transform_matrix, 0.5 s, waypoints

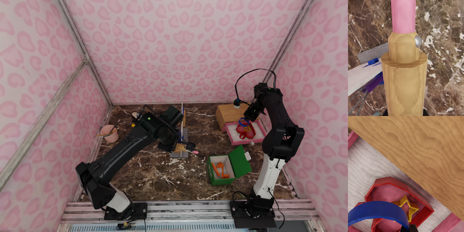R 442 -372 166, 19 2 -98, 73 -67 13, 3. L 226 65 255, 20 -27 -94, -88 38 -30, 27. Camera -114 59 873, 64 1 -77, -1 -100 -2
right matrix: 0.656 0.730 0.192 0.442 0.741 -0.671 0.021 -0.372 0.144 0.129 -0.981 0.166; gripper: 0.003
left matrix: -0.436 -0.877 0.203 0.226 -0.886 0.378 -0.269 0.065 0.159 -0.297 -0.942 0.255; gripper: 0.027

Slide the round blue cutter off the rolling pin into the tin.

right matrix: 0.633 0.766 0.115 0.443 0.774 -0.624 -0.105 -0.409 -0.009 0.155 -0.988 0.147; gripper: 0.000
left matrix: -0.435 -0.877 0.204 0.226 -0.886 0.378 -0.268 0.065 0.158 -0.298 -0.942 0.255; gripper: 0.017
